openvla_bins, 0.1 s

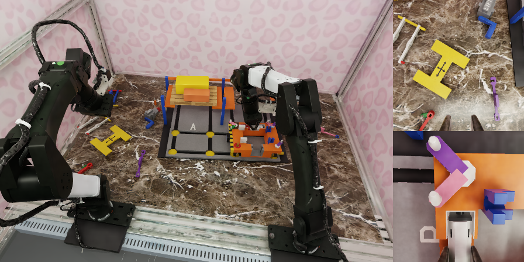R 225 -20 947, 27 66 70, -2 73 -68, 20. L -294 -56 779, 7 30 95, 99 12 -11, 20. Camera 746, 0 -67 -74

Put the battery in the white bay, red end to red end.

128 128 128 128 128 128 0 128 128 128 128 128 128 48
